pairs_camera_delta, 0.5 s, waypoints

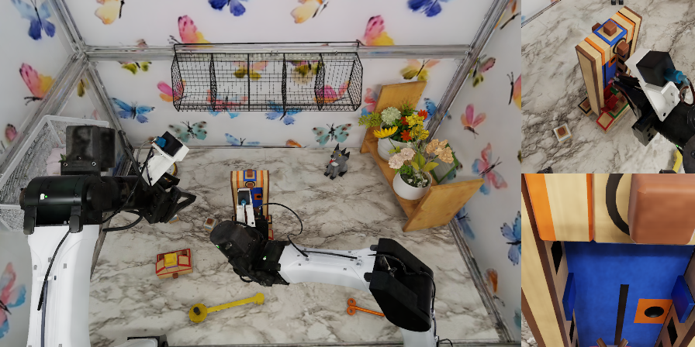R -33 94 811, -2 -55 83, 100 -3 0, 10. L -155 32 604, 54 0 84, 70 54 -46, 53. Camera 867, 0 -65 -76

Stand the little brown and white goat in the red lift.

R: position x=-8 y=-2 z=+31 rotation rx=+0.9 ry=-1.7 rz=+0.7 grip=-5 | L: position x=+1 y=+0 z=+0 rotation rx=-0.1 ry=+0.0 rz=-0.1 grip=+1
